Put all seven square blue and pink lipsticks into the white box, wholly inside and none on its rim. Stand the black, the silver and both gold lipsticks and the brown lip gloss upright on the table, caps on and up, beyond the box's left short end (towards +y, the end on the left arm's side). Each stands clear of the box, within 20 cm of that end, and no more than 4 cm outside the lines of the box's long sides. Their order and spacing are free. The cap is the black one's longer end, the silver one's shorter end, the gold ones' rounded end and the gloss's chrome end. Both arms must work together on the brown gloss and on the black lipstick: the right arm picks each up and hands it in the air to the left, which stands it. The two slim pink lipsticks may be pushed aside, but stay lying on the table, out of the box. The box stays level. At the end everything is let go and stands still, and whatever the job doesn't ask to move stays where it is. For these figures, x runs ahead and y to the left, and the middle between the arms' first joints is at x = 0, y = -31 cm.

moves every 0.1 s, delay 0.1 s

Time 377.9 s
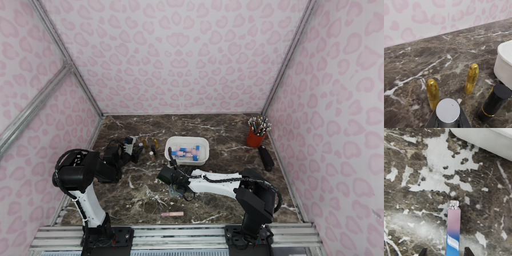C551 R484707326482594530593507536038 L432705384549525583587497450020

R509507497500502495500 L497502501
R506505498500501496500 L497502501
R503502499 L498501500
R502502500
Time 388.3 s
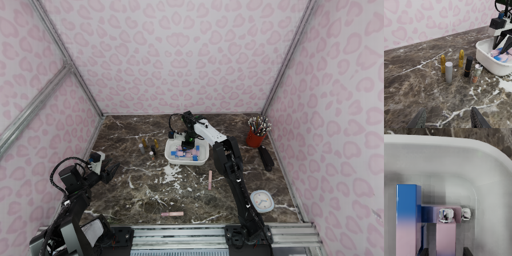C551 R490713386466594499504503600036 L411686349547525585587498451049

hold
R501489499
R501479499
R510463495500502500500
R519451491500504500500
R535449483500507500500
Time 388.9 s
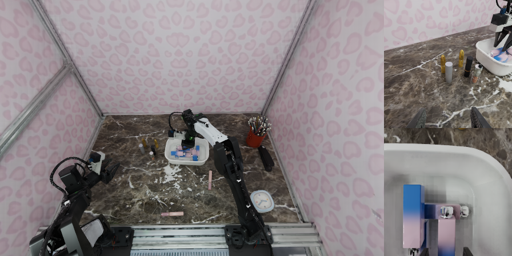C551 R491708385466594499504503600036 L411686349547525585587498451049

R547451477500508500500
R550465475498509499500
R544475479498508499500
R538485481498506499500
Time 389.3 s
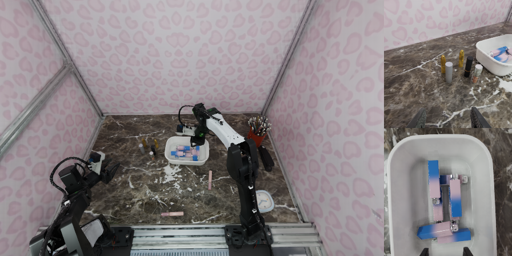C551 R506690379466594504513501599036 L411686349547525585587499451049

R537492479497505499500
R538492478498505499500
R536491480499505500500
R536492481500505500500
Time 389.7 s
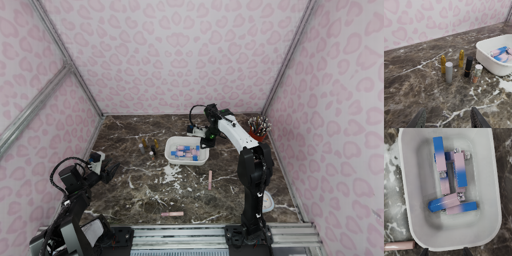C551 R517688373467594504519503598036 L411686349547524585587499451049

R536494481499505501500
R532497483499504501500
R532499484499504501500
R533500482499504500500
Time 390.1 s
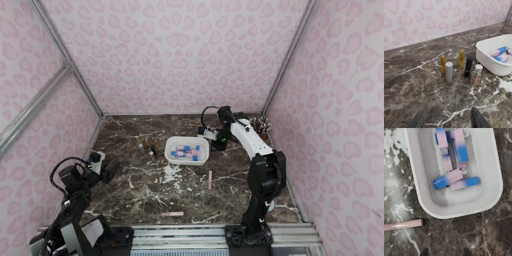C551 R529685367467594506526503597036 L411686349547524585587499451049

R527501484
R529501484500503500500
R531502482499504501500
R523503485499503501500
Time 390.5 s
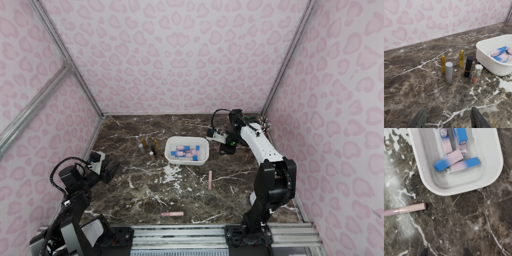C551 R540684362468594508531503595036 L411686349547524585587499451049

R524503487499504501500
R525504485499504501500
R528506482499505501500
R530505484499506500500
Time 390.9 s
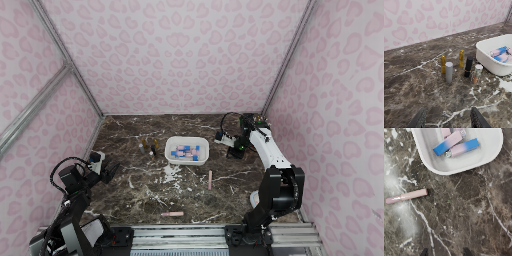C551 R549685357468594510537503593036 L411686349547524585587499451049

R518503490500503500500
R514504491499503501500
R513505491499503501500
R514505491499504501500
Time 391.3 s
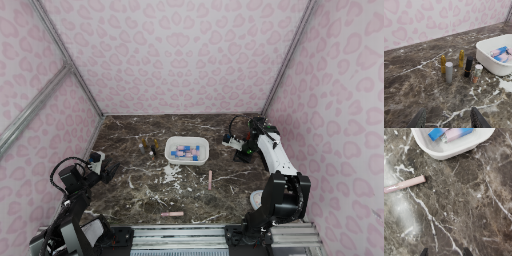C551 R556685354469594512543502590036 L411686349547524585587499451049

R512504492499504501500
R509503494499503501500
R508504494499503501500
R508504495
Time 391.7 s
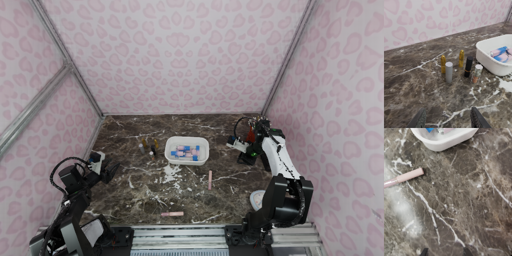C551 R561686351470594514548503588036 L411686349547524585587499451049

R507504495499503501500
R507503496
R506504495499503501500
R504503497
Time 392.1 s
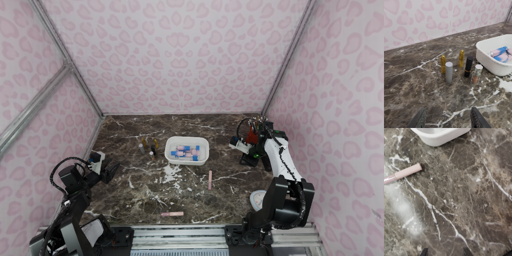C551 R563686350470594514550503586036 L411686349547524585587499451049

R502503497
R500502499
R500503499
R500503499
R500503499
R500502499
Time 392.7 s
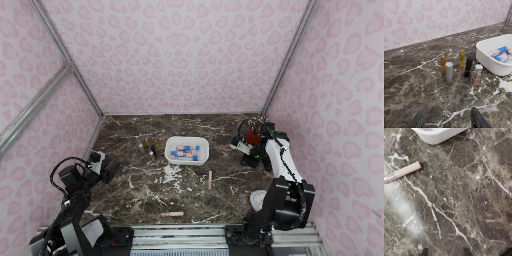C551 R564686349470594515551503586036 L411686349547524585587499451049

hold
hold
hold
hold
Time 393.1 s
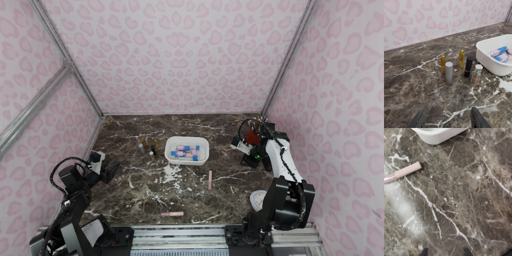C551 R564686349470594515552503586036 L411686349547524585587499451049

hold
hold
hold
hold
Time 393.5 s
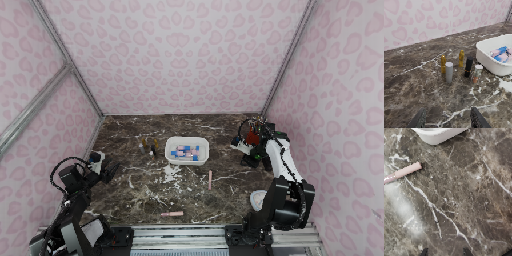C551 R564686349470594515552503586036 L411686349547524585587499452049

hold
hold
hold
hold
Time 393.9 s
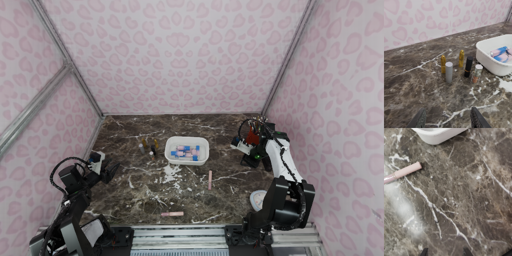C551 R564686349470594515552503586036 L411686349547524585587499452049

hold
hold
hold
hold
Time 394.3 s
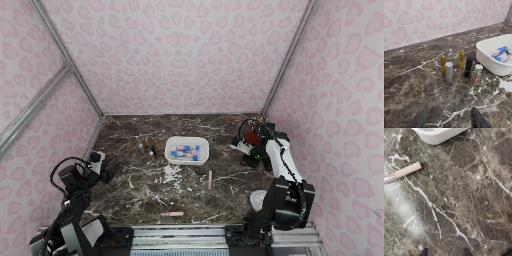C551 R564686349470594515552503586036 L411686349547524585587499452049

done
